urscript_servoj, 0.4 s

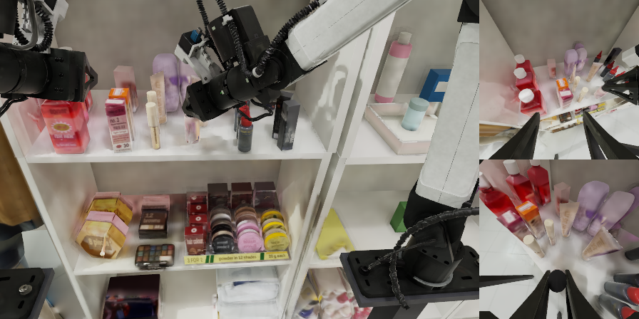R joints 45 98 51 11 1 1, 327 16 102, 58 56 -59, 70 -72 0, 22. L joints -33 41 28 -14 -16 -8, 262 197 191, 87 -23 -44, -26 -97 0, 61. Camera -257 2 420, 79 -12 -61, -10 -99 5
servoj([0.7930, 1.7088, 0.8816, 0.1968, 0.0182, 0.0115]) # right
rq_move(196) # right
servoj([-0.5744, 0.7119, 0.4846, -0.2518, -0.2798, -0.1422]) # left
rq_move(90) # left

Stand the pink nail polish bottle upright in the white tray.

servoj([0.7985, 1.6677, 0.8580, 0.1752, 0.0359, 0.0308]) # right
rq_move(210) # right
rq_move(89) # left
